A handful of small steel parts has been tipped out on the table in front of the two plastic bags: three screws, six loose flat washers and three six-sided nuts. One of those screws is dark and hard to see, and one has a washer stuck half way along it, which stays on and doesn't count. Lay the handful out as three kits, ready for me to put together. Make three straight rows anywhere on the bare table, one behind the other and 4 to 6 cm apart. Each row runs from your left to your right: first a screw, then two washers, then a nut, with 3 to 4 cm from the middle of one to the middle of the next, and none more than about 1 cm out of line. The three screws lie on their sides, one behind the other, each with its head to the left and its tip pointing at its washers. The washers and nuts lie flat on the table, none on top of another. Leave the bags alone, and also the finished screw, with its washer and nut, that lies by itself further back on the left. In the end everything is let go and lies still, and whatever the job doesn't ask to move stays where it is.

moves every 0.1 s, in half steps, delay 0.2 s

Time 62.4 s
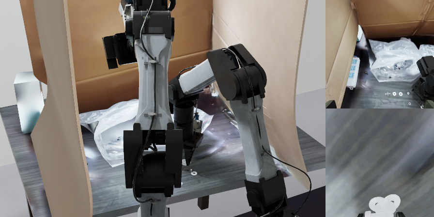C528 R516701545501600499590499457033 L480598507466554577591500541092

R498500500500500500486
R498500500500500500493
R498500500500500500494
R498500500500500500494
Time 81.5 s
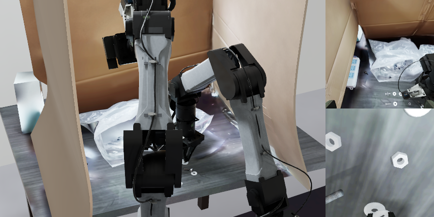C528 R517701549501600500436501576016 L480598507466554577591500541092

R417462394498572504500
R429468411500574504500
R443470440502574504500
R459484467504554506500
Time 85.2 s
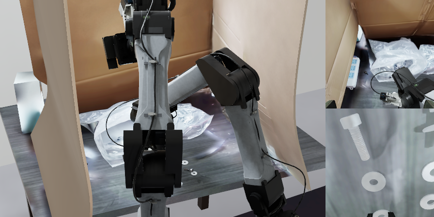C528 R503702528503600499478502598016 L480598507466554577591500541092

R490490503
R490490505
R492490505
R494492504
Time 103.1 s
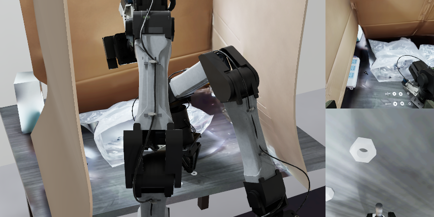C528 R522701536523596488543501590017 L480598507466554577591500541092

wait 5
R498482502504500504500
R496466506509500507500
R495454506513500509500
R496444506515500509500
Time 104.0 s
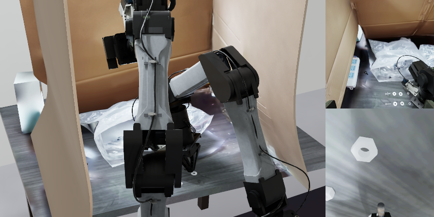C528 R522701536524596488543501590009 L480598507466554577591500541092

R479458494509528507500
R464478483502554506500
R440490475501588508500
R423496466497612510500
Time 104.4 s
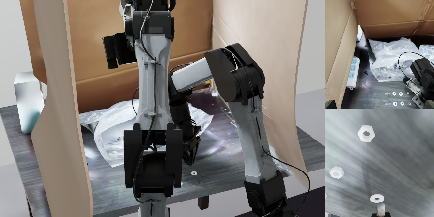C528 R522695536521597492545498589009 L480598507466554577591500541092

R418504452493628509500
R417504447493636507500
R417502445492640505500
R419502442492644505500
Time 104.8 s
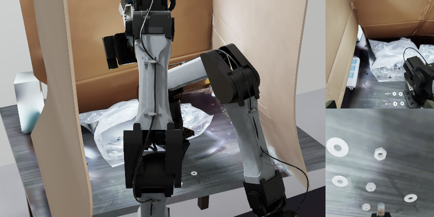C528 R510694530511598484584499554009 L480598507466554577591500541092

R423500440492644505500
R434498431488646501500
R442488430490646501500
R450484430492646501500
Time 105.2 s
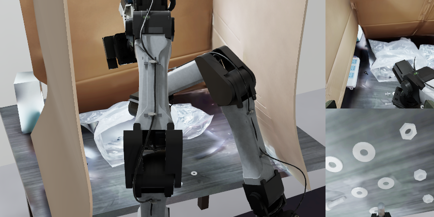C528 R499695523499598481600501499009 L480598507466554577591500541092

R469492444492630499500
R487498463492616497500
R496516476492580497500
R498526478496548498500
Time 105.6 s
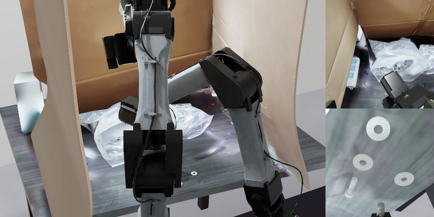C528 R489695512485598486573502432009 L480598507466554577591500541092

R499526484498524498500
R503526490498512498500
R506522496500508500500
R510524495
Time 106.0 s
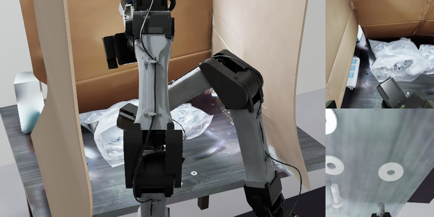C528 R487698509482598488554500416009 L480598507466554577591500541092

R512520495
R510516495
R510516495
R510516495
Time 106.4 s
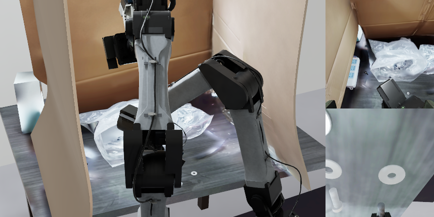C528 R486699509481598489552501415009 L480598507466554577591500541092

R508512497
R504508500
hold
hold
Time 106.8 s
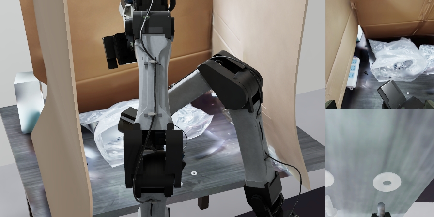C528 R487701508482598488552500414009 L480598507466554577591500541092

hold
hold
R500500502500500498504
R500498502
R498496502502500500510
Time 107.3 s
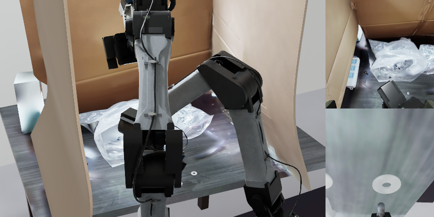C528 R488701508482598488552499414009 L480598507466554577591500541092

R496490502502500502508
R494470504505500508500
R490452505505500512500
R490440505507500513500
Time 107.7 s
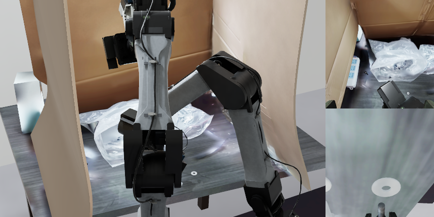C528 R488702508483598488552499414019 L480598507466554577591500541092

R490436505507500515500
R522458526508498505500
R552480550508498495500
R593490579511494485506
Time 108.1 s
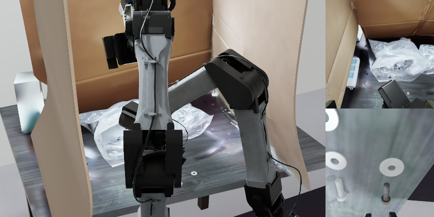C528 R487696509478597492552504415019 L480598507466554577591500541092

R620490597516492481506
R636488597518486478500
R644484593518482478500
R616486575516482481500
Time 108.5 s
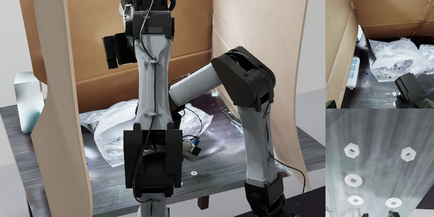C528 R498696518485599494550502413025 L480598507466554577591500541092

R587490559515482483500
R557500537511484489500
R544510527507488493500
R533516513504492496500
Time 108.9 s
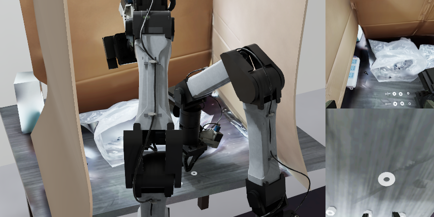C528 R518696532496600501554503416025 L480598507466554577591500541092

R521516510502494498500
R515510507
R512506505
R510502505
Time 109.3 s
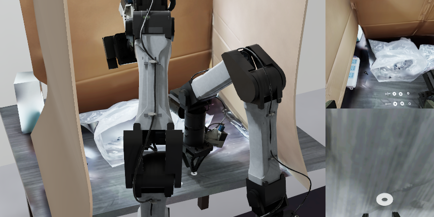C528 R522698534498600502557503418025 L480598507466554577591500541092

R510500505
R510500505
R510500505
R508500505
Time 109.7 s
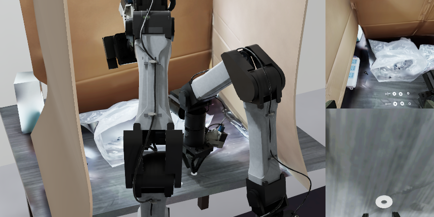C528 R522699534498600502557502418025 L480598507466554577591500541092

R504500504
hold
hold
hold
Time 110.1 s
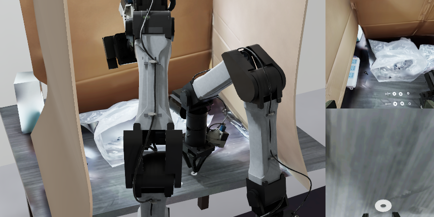C528 R523699534498600502558502418025 L480598507466554577591500541092

R502508498498500498500
R504518496496500496500
R504520496494500496500
R504518494494500496500
R502510498
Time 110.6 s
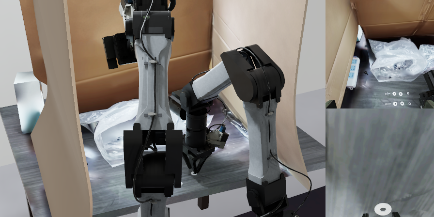C528 R524700534500600501558501418025 L480598507466554577591500541092

R500504498
hold
hold
R500502500500500500485
R500502500500500500485
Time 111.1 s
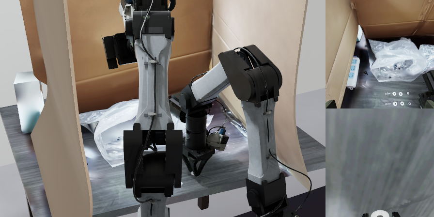C528 R524702534501600499558499418025 L480598507466554577591500541092

R500502498500500498492
R500502498500500498494
R500502498500500498494
R500502498500500498494
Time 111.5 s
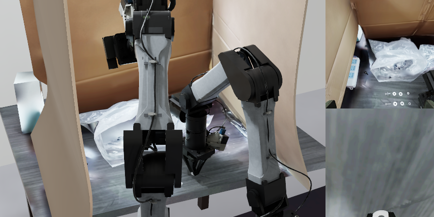C528 R524702534500600499558499418016 L480598507466554577591500541092

R500502498500500498504
hold
R498484504504500502500
R497468508508502505500
R497454508513502507500
R493442509515500511500
R469446486511476507500
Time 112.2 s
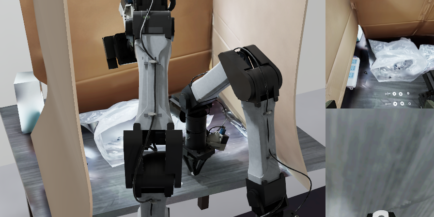C528 R524701534501600500558500418016 L480598507466554577591500541092

R447460462502452504500
R418474434498422500500
R402474424498402500500
R413478439498406502500
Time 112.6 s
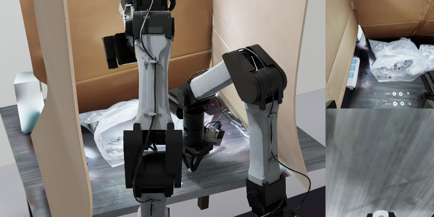C528 R520697530500600502568501427016 L480598507466554577591500541092

R432486457498416504500
R456502473498446504500
R464512479498468504500
R473514486500486504500
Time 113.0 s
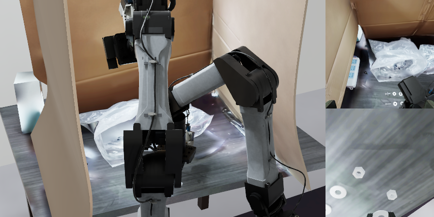C528 R509697519502600500593498464016 L480598507466554577591500541092

R479514492500492506500
R487510493500496504500
R491508493
R491502493
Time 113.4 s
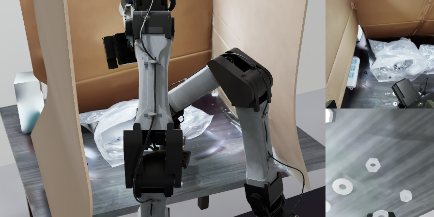C528 R507700518502600500596498472016 L480598507466554577591500541092

R491498493
R491496493
R492496495
R490496495498496504500
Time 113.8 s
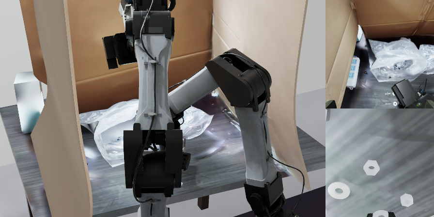C528 R507701517503600500596498473016 L480598507466554577591500541092

R492494495
R492494497
R494494496
R494494498
R494496498
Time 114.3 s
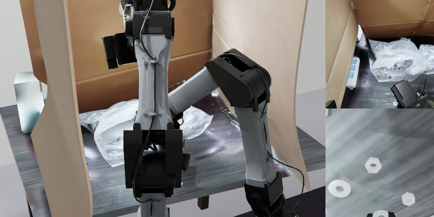C528 R506702517502600500596498473016 L480598507466554577591500541092

R494496498
R496494500
R496496502
R496496502
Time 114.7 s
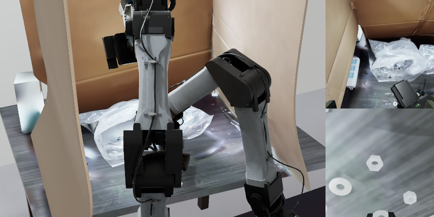C528 R506702517502600499597498474016 L480598507466554577591500541092

R498496502
R498496502
R498496502
R498496502
R498496502
R498496502
R498496502
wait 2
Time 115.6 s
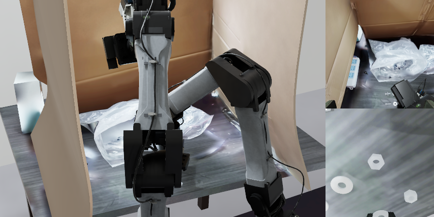C528 R506701517501600499597499474016 L480598507466554577591500541092

R498498502502500502514
R498496502502500502508
R496492502
R496490502502500504500
R494470504507500507500
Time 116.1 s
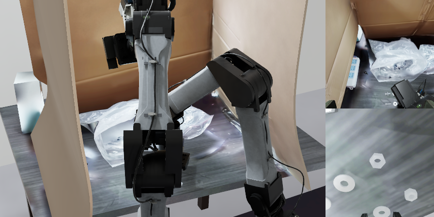C528 R506701517500600499597499474027 L480598507466554577591500541092

R494450504509500511500
R490436505506476505500
R488432503502452498500
R478422506500422494515
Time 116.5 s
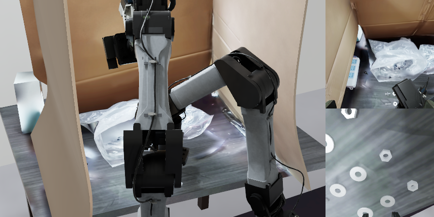C528 R504696518496600503596505474024 L480598507466554577591500541092

R474412506499400492515
R473420508498402494507
R475440508498410494500
R486478503495438492500
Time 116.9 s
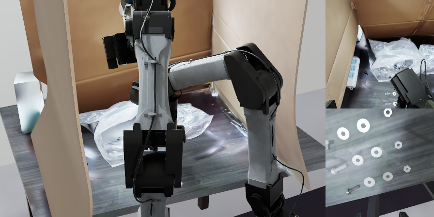C528 R502679518497600502599503510039 L480598507466554577591500541092

R494504500495462492500
R500518498495480492500
R502518498495490492500
R502518498495496492500
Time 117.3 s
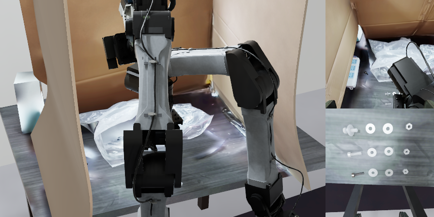C528 R499671519497600502592502539039 L480598507466554577591500541092

R502518498496498494500
R502514498
R502506498
R502504500
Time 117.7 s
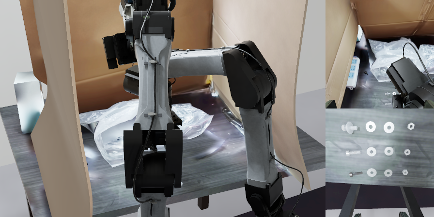C528 R499673519499600500591501542039 L480598507466554577591500541092

R502504500
hold
hold
hold
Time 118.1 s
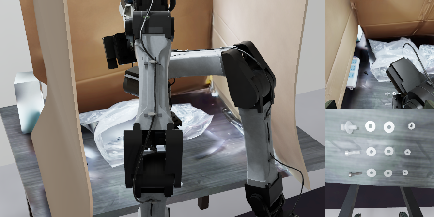C528 R499673519500600500591500542039 L480598507466554577591500541092

hold
hold
hold
hold
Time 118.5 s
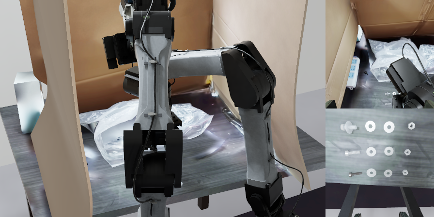C528 R499673519500600500591500542039 L480598507466554577591500541092

hold
hold
hold
hold
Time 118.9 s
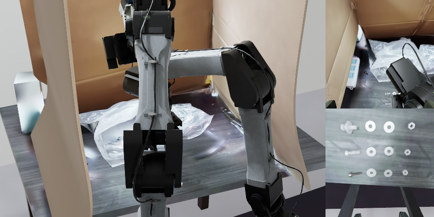C528 R499673519500600500591500542039 L480598507466554577591500541092

hold
hold
hold
hold
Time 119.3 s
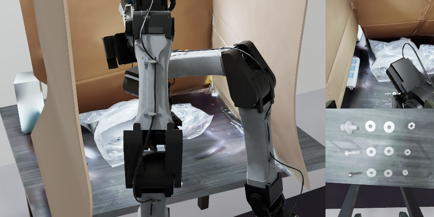C528 R499673519500600500591500542039 L480598507466554577591500541092

done
